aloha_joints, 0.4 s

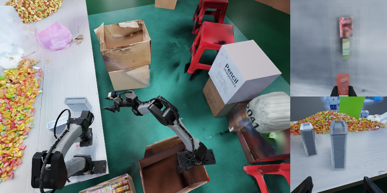R joints 45 146 89 55 -40 0, 368 207 99, 9 100 -3, 100 -9 -2, 70. L joints -8 68 34 -61 -8 -105, 139 315 46, -7 15 -99, 99 12 -6, 15. Camera -146 -20 990, 52 -3 -86, -9 -100 -2
[-0.135, 1.195, 0.600, -1.071, -0.141, -1.833, 0.16, 0.780, 2.545, 1.556, 0.953, -0.700, -0.001, 0.75]

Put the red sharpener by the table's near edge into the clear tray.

[-0.145, 1.174, 0.634, -1.095, -0.155, -1.879, 0.09, 0.780, 2.545, 1.556, 0.953, -0.700, -0.001, 0.76]
